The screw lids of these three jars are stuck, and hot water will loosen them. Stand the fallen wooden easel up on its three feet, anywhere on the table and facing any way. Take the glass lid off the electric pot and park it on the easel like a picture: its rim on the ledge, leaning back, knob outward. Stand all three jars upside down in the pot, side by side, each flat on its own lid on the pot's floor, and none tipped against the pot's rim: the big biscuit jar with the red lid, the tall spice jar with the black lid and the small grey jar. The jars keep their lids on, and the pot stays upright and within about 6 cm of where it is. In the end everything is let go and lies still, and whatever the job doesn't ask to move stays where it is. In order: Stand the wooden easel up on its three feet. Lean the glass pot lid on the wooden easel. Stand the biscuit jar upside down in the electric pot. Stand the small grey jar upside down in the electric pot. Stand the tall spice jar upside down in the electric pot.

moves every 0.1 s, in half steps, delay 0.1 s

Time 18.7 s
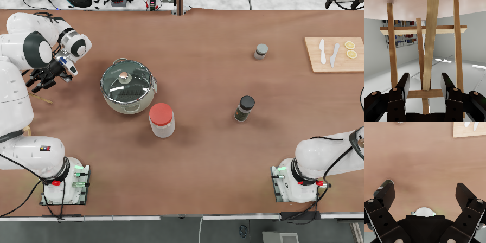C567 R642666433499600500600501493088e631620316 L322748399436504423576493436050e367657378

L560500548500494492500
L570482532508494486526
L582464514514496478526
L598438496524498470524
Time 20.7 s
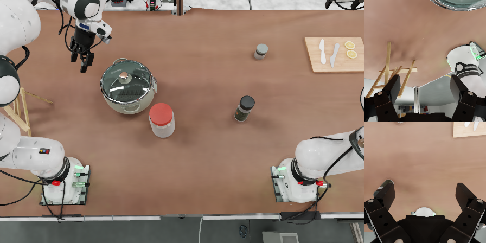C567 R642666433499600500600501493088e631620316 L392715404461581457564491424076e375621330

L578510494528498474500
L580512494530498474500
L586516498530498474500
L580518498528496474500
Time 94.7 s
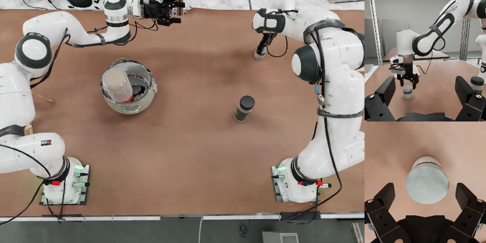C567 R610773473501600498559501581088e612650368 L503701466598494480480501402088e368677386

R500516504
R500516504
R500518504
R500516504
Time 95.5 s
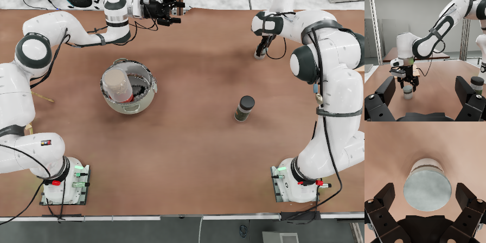C567 R610776474501600498559501581088e612652369 L503701466598494480480501402088e368677386

hold
hold
R502502494
R502502494
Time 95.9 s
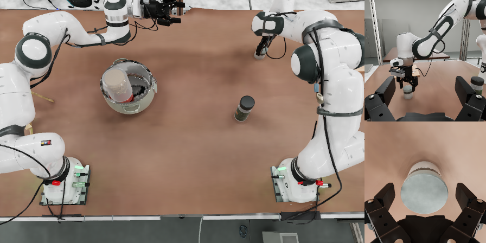C567 R610776475500600500559500581088e612652370 L503701466598494480480501402088e368677386

R500500494
R498496494
R498496496
R500494496
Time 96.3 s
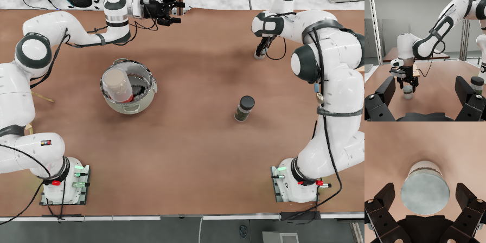C567 R610777474500600500559500581088e612652369 L503701466598494480480501402088e368677386

R500494496
R500494496
R500494496
R500494496
R500494496
R500496498
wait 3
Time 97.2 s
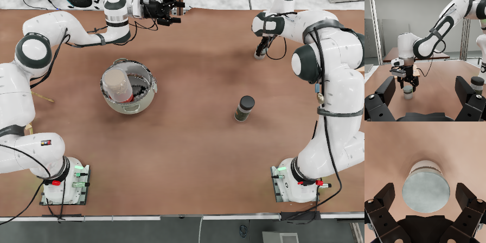C567 R610776474500600500559500580088e612652369 L503701467598494480480501402088e368677386

hold
R500500500500498500460
R500500500500498500460
R500500500500500500460
R500500500500500500460
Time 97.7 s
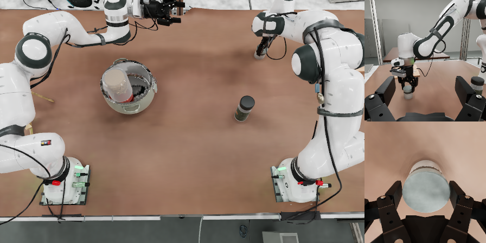C567 R610776474500600500559500581061e612652369 L503701467598494480480501402088e368677386

R500502500498500500460
R500502500500500500460
R500502500500500500460
hold
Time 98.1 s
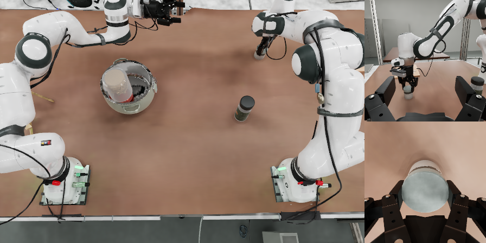C567 R610776474500600500559500581061e612651369 L503701467598494480480501402088e368677386

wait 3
R500492500
R500484500
R496460500500502502490
R490438502
R466412502500508514490
R442398502500514522490
R416392506502522534490
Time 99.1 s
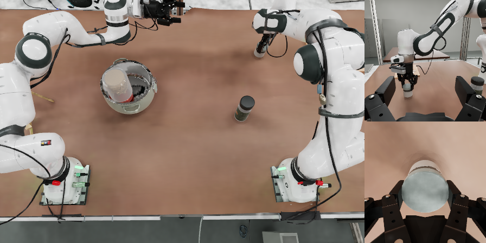C567 R608770475497600501559501580061e613649367 L503701467598494480480501402088e368677386

R400392508502528542490
R396398506500530548490
R400404504498530550490
R404408500496530550490
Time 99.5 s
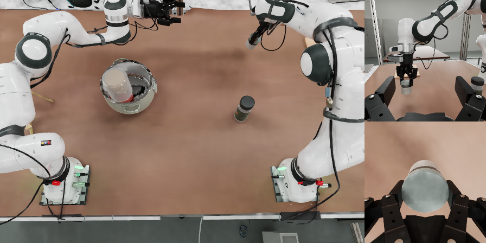C567 R591754476474596506567514573061e615643362 L503701467598494480480501402088e368677386

R406410498496528550490
R406410492494528552490
R406410488492526552490
R410410486490524552490
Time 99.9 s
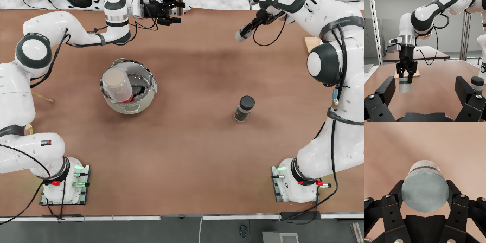C567 R576742477451587510570532564061e618640359 L503701467598494480480501402088e368677386

R412412484490524552490
R412412482490522552490
R414414480490520552490
R416414478488518554490
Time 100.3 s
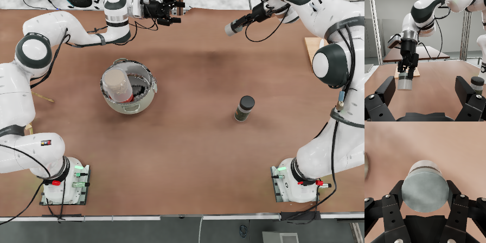C567 R561731475432572514566552554061e619637356 L503701467598494480480501402088e368677386

R418414476488516554490
R420414474488514554490
R422414472488512554490
R422414470488510554490
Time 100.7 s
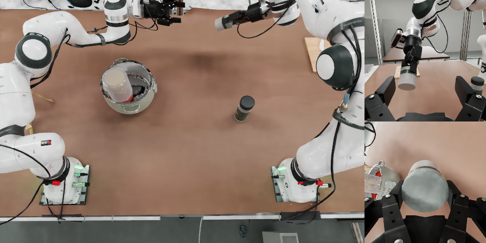C567 R549722473418555517556569546061e620636354 L503701467598494480480501402088e368677386

R424414470488510556490
R426416468486510556490
R428416466486508556490
R430420466486506552490
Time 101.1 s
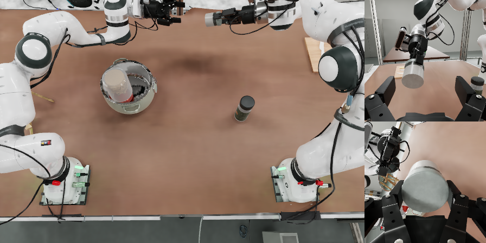C567 R536712468407533518537585538061e620634352 L503701467598494480480501402088e368677386

R430422468488506550490
R436436480492504540490
R446448490494504530490
R460460500496502522490
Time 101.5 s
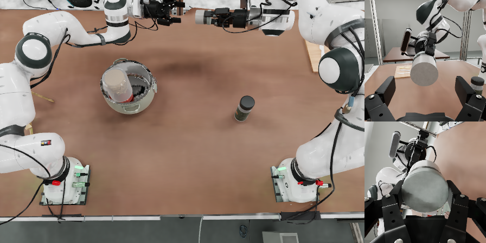C567 R523704462403512519518593531061e619634352 L503701467598494480480501402088e368677386

R466468510498502516490
R470478514500502512490
R472482520500502508490
R472486522500502508490
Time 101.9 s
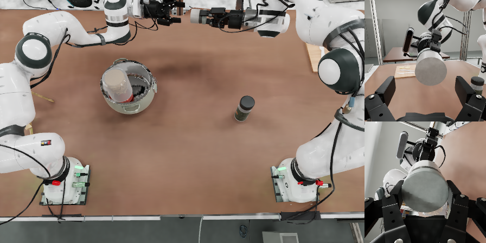C567 R519701461402509519514594530061e618634351 L503701467598494480480501402088e368677386

R472488526500502506490
R476488530502502506490
R476490534502504506490
R474490538502504506490
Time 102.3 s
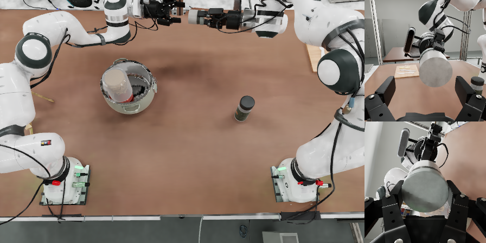C567 R516701460402508518514594531061e617634351 L503701466598494480480501402088e368677386

R474492538500504506490
R476492538500504506490
R480492538500504506490
R484492536500504506490
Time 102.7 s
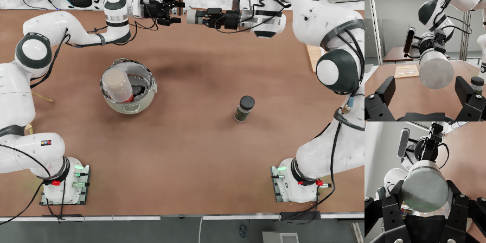C567 R515701460402508518513594531061e617635352 L503701466598494480480501402088e368677386

R488490536500504506490
R488490536500504506490
R488488536500504506490
R488490532
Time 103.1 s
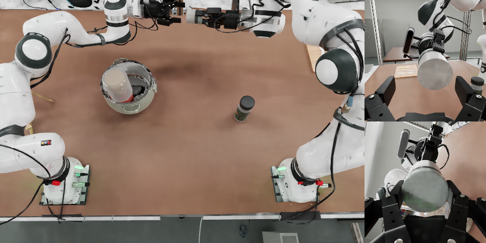C567 R514701462402507519513594530061e617635353 L503701466598494480480501402088e368677386

R490494522
R494496514
R498496504
R500496500
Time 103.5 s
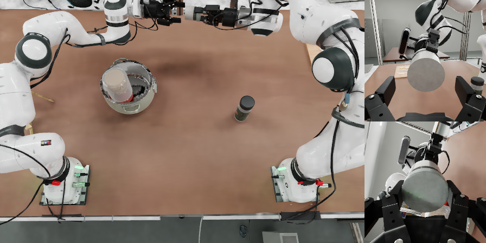C567 R513700465402505520511595531061e616637355 L503701466598494480480501402088e368677386

R502496496
R502496496
R502498494
R502498494
R502498494
R502498494
R504498496
R504498496
R504498496
R504498496
R504498496
R504498496
R504498496
R504500494
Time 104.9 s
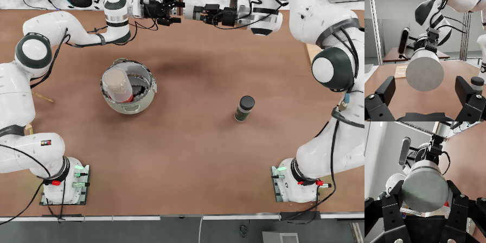C567 R513700465402505520511595530061e616637355 L503701466598494480480501402088e368677386

R502502494
R502502496
R502502498
hold
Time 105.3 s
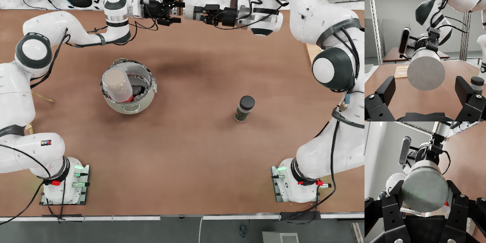C567 R513700465402505520511595530061e616637355 L503701466598494480480501402088e368677386

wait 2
L502500496
L504498494
L512498490
L520496488
L528496486
L532496488
L528496494
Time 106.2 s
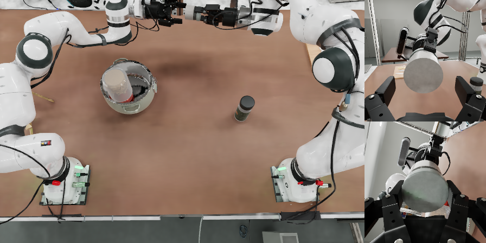C567 R513700465402506520512595530061e616637355 L505701465598494479479501402088e369677386

L524496500
L524496504
L524496506
L520496506
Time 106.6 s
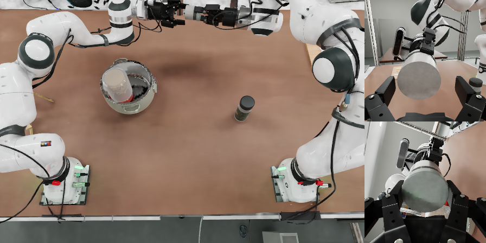C567 R513700465402506520512595530061e616637355 L508700463597494478478501402088e371677386

L522496508
L522498508
L518498508
L514498510
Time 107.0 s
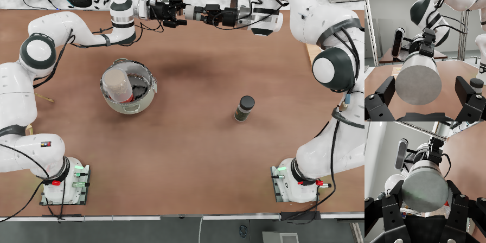C567 R513700465402506520512595530061e616637355 L511700462597494478478502403088e372677386

L510500510498494500500
L508500512498494500500
L508500510
L508498510
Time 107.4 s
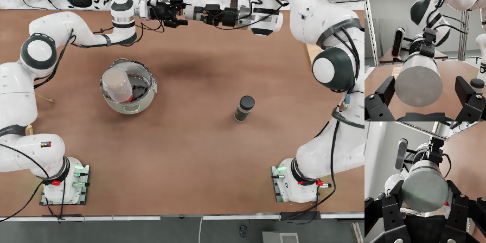C567 R513700465402506520512595530061e616637355 L511700463598495478479502402088e372677386

L506498506
L506496504
L502496502
hold
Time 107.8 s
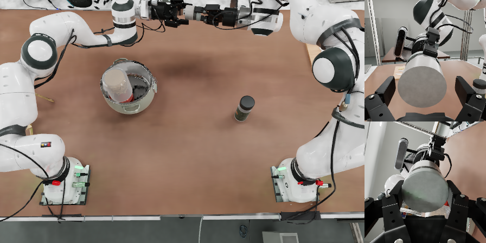C567 R513700465402506520512595530061e616637355 L512700464598495480480501402088e373677386

hold
hold
hold
L498500500500500500460
L498500500500500500460
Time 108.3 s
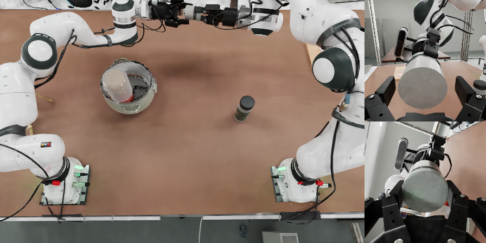C567 R513700465402506520512595530061e616637355 L512700464598494480480501402086e373677386

L498500500500500500460
L498500500500500500460
L500500494500502500460
L500500494500502500460
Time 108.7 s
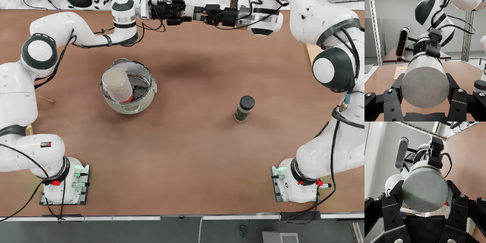C567 R513700464402505520511595530061e616637355 L512700464598494481481501402059e373677386

L500500494500502500460
L500500494
L500500494
L500500494
L500500494
L500500494
L500500494
L500500494
L500500494
L500500494
L500500494
L500500496
L500500496
R500500500502500498526 L500500496
R500500502502500498526 L500500496
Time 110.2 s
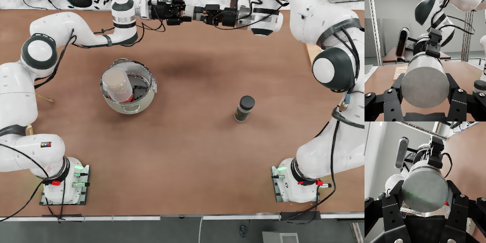C567 R513700464402505520511595530061e616637355 L512700464598494481481501402059e373677386

R502502502502500498526 L500500496
R502502500500500498520
R500506498498500498506 L498504510
R498508496 L498502512
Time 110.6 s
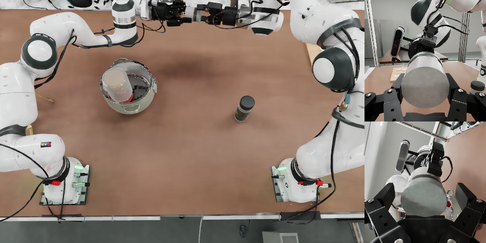C567 R513699465402505520511594531087e616637355 L512700462597493479479500402059e373678386

R498508496 L498502512
R498508496 L498502512
R498508496 L498502510
R498508496 L498500508
R500508496 L500500504
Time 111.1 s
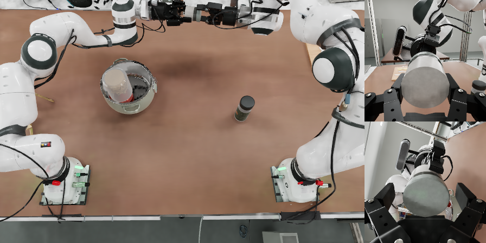C567 R513699465402505520512594531087e616637355 L512700463598494480480500402059e373678386

R500506496
R510504496
R518500496 L500498500
R538498492 L488498502
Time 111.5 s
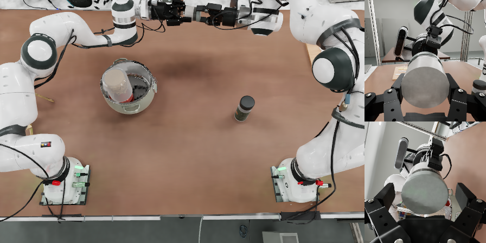C567 R513700465402506520512594531087e616637354 L512700464598494480480501402059e372677386

R558492488 L478500506
R574484468498500496500 L462496504502500506490
R584476450496498490500 L450492498502502510490
R580468426494498480500 L452484484504502520490
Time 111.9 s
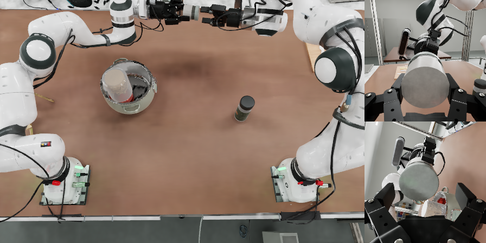C567 R521702464403510521516594530087e618634351 L508700466598495482482501402059e371676386

R572462410492498474500 L458476466504504530490
R558462412492500474500 L468476458504504532490
R556468408492502470500 L472480452504502540490
R556478406492502466500 L472488452506500546490
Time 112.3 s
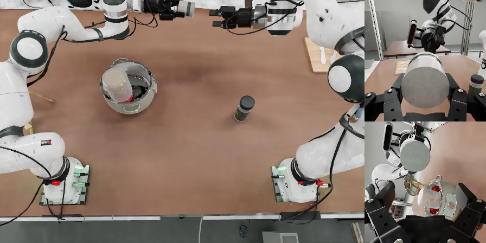C567 R530698453405525519529592527087e621627339 L504694464598505481481502402059e368668383

R550486414492502470500 L474498458506500544490
R550488412492502468500 L468502456506498546490
R550494408492502466500 L462504456506498548490
R544496420492502470500 L462508462506496542490
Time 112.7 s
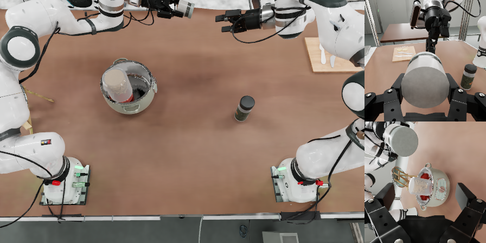C567 R537697442411543517546586523087e623622324 L502691459595524480479501402059e368656377

R544498416492504468500 L458510460506496544490
R546502412492504466500 L454512458506496546490
R540504422492502470500 L456514462506496542490
R540506416492502468500 L452514456506496544490
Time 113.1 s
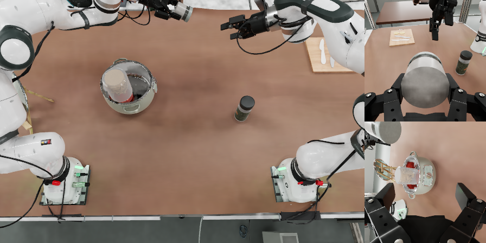C567 R543697431420558516560577520087e625620312 L499690454589542482480501402059e369647370

R544512414492502466500 L448518452506496546490
R538512424494502470500 L452518456506498542490
R540518422494504468500 L448520452506498544490
R546524418492504466500 L444522448506498546490
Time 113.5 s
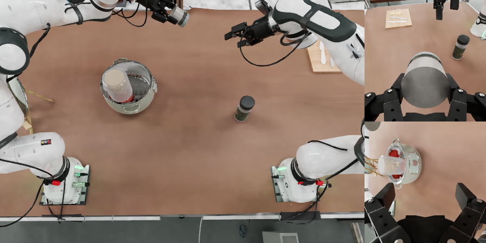C567 R549699421431572513573566517087e626620302 L495691448580558484480501402059e370639363

R542524428494504470500 L448520454504496540490
R544528424492502468500 L444524450506496542490
R550534420492502464500 L440530446508496544490
R546530428490502468500e482514432 L442528450506496540490
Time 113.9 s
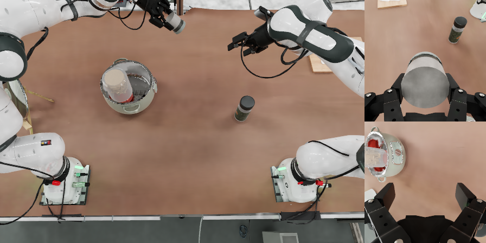C567 R553703413443582512582555515087e626621294 L491694443570571486480500402059e372634356

R548536424490502468500e478516432 L438530446506496540490
R552540420490502464500 L434534444506496542490
R548540428490502468500 L436532450506496540490
R548544426490502466500 L434536446508496540490
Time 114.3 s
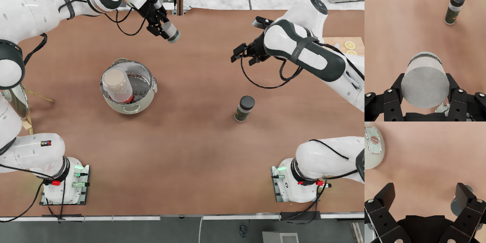C567 R559709404458590509591540513087e624622287 L486699435556582488480500402059e374629349

R550548424490502464500 L430540442508496542490
R550548428490504466500 L430538444508494540490
R550552428490504466500 L428540442508494540490
R552556428490504466500 L426542442508494540490
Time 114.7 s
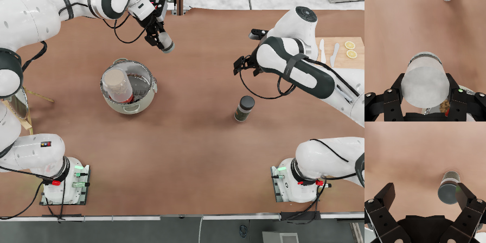C567 R564718393476597505597523511087e622624281 L479707426538592492480500402059e377625341

R552558428492504466500 L424544442508494538490
R548554436492504470500 L424548440508494538490
R544546442494504472500 L422550440508496538490
R542540448494502474500 L420550438508496540490
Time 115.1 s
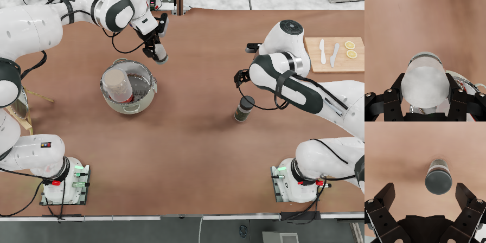C567 R568726386489599503599510510087e621625278 L473714419524597495481499402059e378623335

R536526460494502480500 L418550442508496536490
R530514472496502486500 L416546446508494534490
R526504482496504492500 L424536458508494528490
R522498486498504494500 L424526470508496520490
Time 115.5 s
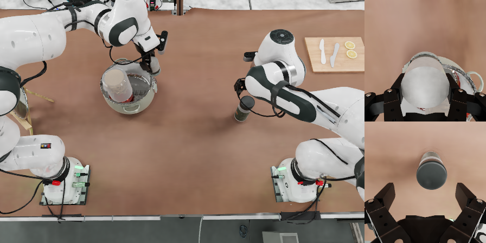C567 R571731381498600501599502510087e620626276 L465724410508600497481498402059e380622330

R520494488498502494500 L430518482506496514490
R518494488 L436512492506496510490
R516494488 L438506500506496506490
R516494488 L444502504506498504490
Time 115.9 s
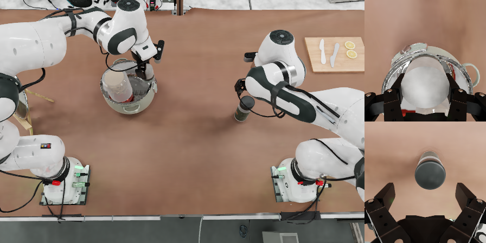C567 R572732381499600501600501509087e619627275 L458729406501600497482498402059e380620326

R514494490 L448500504506498502490
R510494494 L454498502
R504496498 L458496500
L460494500
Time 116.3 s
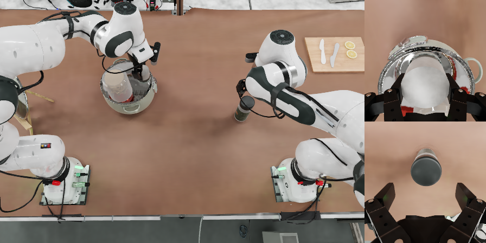C567 R574731380501600501600499509087e619627274 L454731407499600499483499401059e380620324

L460494500
L466490500
L472488498
L478486498
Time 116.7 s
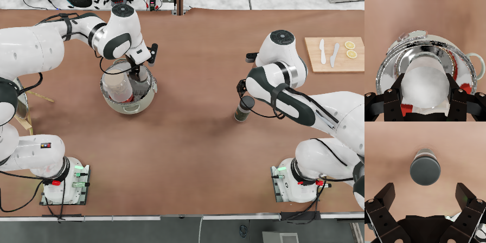C567 R574730380501600501600499509087e618628273 L451733407498600500483499401059e380620323

L482484496
L482484498
L482484498
L484484498
